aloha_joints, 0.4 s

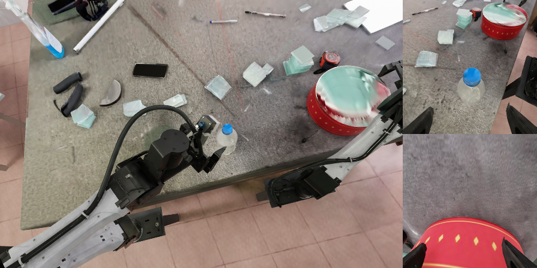R joints -61 141 132 -82 -10 26, 257 -697 69, 15 10 -98, -99 -5 -16, 88. L joints -62 69 55 -20 0 -2, 181 -34 227, 40 -73 -56, -87 -49 2, 84. Camera -1 -12 776, 35 0 -94, -23 -97 -9
[-1.079, 1.213, 0.952, -0.342, -0.003, -0.026, 0.92, -1.064, 2.458, 2.299, -1.437, -0.175, 0.448, 0.96]

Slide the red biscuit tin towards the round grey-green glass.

[-1.106, 1.238, 0.951, -0.301, -0.058, -0.036, 0.91, -1.066, 2.436, 2.240, -1.422, -0.171, 0.485, 0.96]
